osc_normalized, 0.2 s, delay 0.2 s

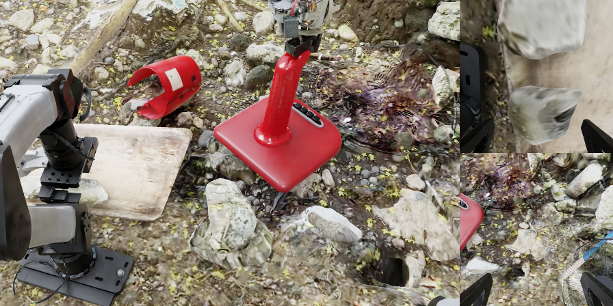R 278 -343 293, 48 2 -88, 1 -100 -1, 95. L 117 346 58, -4 3 -100, 98 21 -3, 93. Camera -262 -64 779, 59 17 -79, 28 -96 0

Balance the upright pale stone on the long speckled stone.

[0.000, 0.000, 0.000, 0.000, 0.000, 0.000, -1.00, 0.000, 0.005, -0.023, -0.010, 0.005, 0.001, -0.97]
